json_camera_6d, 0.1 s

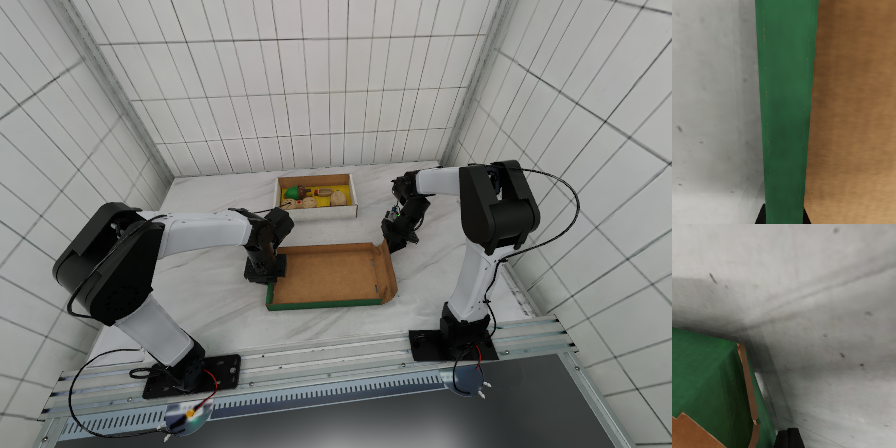R 150 84 773, -38 79 48, 92 30 24, 0. L -180 162 730, 0 64 77, 100 -4 3, 8. Camera 675, 0 -66 -75
{"right": {"position": [0.150, 0.084, 0.773], "rotation": [-0.039, -0.537, 0.843, 0.923, 0.305, 0.237], "gripper": 0.000}, "left": {"position": [-0.180, 0.162, 0.730], "rotation": [-0.051, -0.764, 0.643, 0.999, -0.037, 0.035], "gripper": 0.008}}

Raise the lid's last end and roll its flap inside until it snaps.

{"right": {"position": [0.143, 0.085, 0.762], "rotation": [-0.038, -0.508, 0.861, 0.911, 0.336, 0.238], "gripper": 0.000}, "left": {"position": [-0.180, 0.162, 0.730], "rotation": [-0.051, -0.764, 0.643, 0.999, -0.038, 0.035], "gripper": 0.000}}
